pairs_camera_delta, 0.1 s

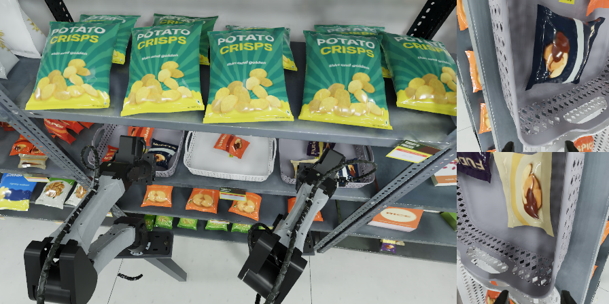R 251 81 843, 5 -4 100, -7 100 4, 37. L -263 53 864, 7 -1 100, 7 -100 -1, 36. Camera 865, -1 -55 -84

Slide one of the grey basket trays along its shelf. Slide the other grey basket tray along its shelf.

R: position x=+0 y=+0 z=+0 rotation rx=-0.1 ry=+0.0 rz=+0.0 grip=-1 | L: position x=-1 y=+2 z=+2 rotation rx=-0.8 ry=-0.7 rz=+0.0 grip=-1
